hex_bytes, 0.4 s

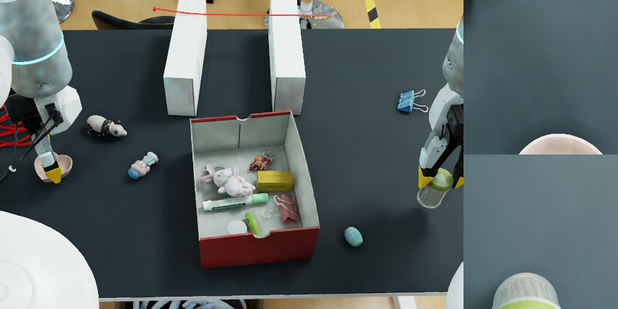R 376 754 540, 0 100 -1, 100 0 1, 49. L -335 805 614, 0 100 0, 44 0 -90, 68. Camera 843, 1 78 62, 100 -1 0

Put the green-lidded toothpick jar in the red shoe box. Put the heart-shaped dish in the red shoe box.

8F551A4427FB8147D5F7291E88C45B800800800CD2
